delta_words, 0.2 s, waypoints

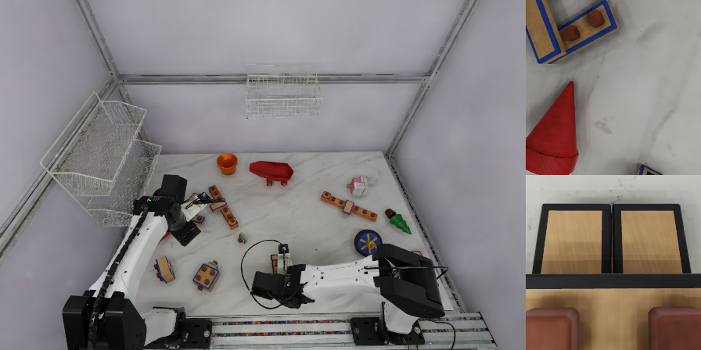R 71 850 277, -1 88 48, 100 -3 7, 87. L -255 718 398, -13 93 33, 71 32 -62, 87. Camera 878, 0 76 65, 100 0 0

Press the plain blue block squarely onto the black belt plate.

R left 2 up 4 tipleft 1 open 1 L left 13 down 30 near 31 tipnear 14 cw 3 tipleft 7 open 1
